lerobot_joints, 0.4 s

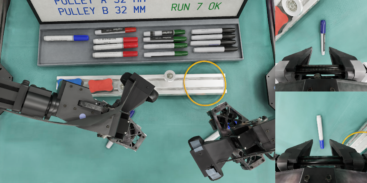R joints 26 -4 40 1 53 -4, -128 -216 80, -1 1 -100, 87 50 0, 45. L joints -15 21 7 1 63 -70, -102 60 69, 2 2 -100, -58 -82 -3, 45. Camera -130 1 681, 20 0 -98, 0 -100 -1
{"right_j1.pos": 26.5, "right_j2.pos": -3.6, "right_j3.pos": 40.0, "right_j4.pos": 1.2, "right_j5.pos": 53.0, "right_j6.pos": -3.8, "right_grip.pos": 69, "left_j1.pos": -14.8, "left_j2.pos": 21.3, "left_j3.pos": 7.2, "left_j4.pos": 1.2, "left_j5.pos": 62.9, "left_j6.pos": -69.7, "left_grip.pos": 67}

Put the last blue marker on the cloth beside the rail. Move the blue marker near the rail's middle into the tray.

{"right_j1.pos": 27.1, "right_j2.pos": -1.0, "right_j3.pos": 41.3, "right_j4.pos": 1.1, "right_j5.pos": 51.2, "right_j6.pos": -6.8, "right_grip.pos": 69, "left_j1.pos": -15.5, "left_j2.pos": 22.4, "left_j3.pos": 6.4, "left_j4.pos": 0.8, "left_j5.pos": 62.0, "left_j6.pos": -71.1, "left_grip.pos": 69}
